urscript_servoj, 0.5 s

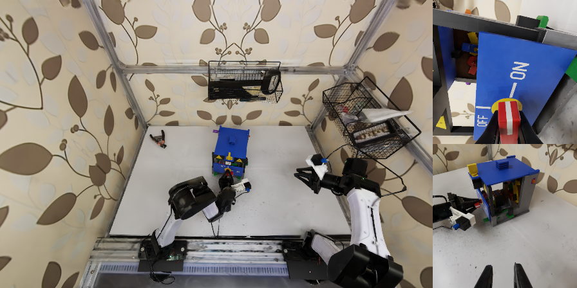R joints -26 59 52 -58 -61 -61, 246 -260 241, 57 70 -43, 77 -63 -1, 20. L joints -59 120 36 74 -51 72, 333 20 83, 98 -12 -13, -15 -17 -98, 17. Camera -127 70 889, 63 1 -78, 1 -100 -1
servoj([-0.4463, 1.0331, 0.9119, -1.0057, -1.0697, -1.0634]) # right
rq_move(199) # right
servoj([-1.0230, 2.0949, 0.6335, 1.2839, -0.8864, 1.2592]) # left
rq_move(208) # left

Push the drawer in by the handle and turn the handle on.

rq_move(197) # right
servoj([-1.0146, 2.0891, 0.6422, 1.2790, -0.8668, 1.5714]) # left
rq_move(222) # left
